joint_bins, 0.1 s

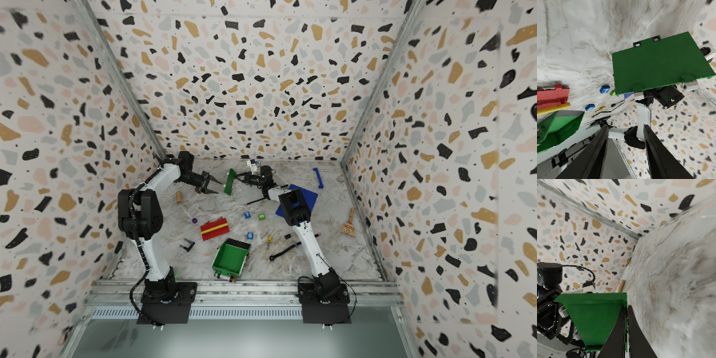R joints 25 158 114 41 -51 62, 546 95 80, 24 97 -4, 42 -14 -90, 3. L joints -3 114 94 -59 50 -59, 410 161 154, 11 -77 -63, 75 -36 56, 45. Camera -133 -52 872, 64 -3 -76, 0 -100 4

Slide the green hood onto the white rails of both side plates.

128 128 128 128 128 128 0 129 130 130 128 129 124 126
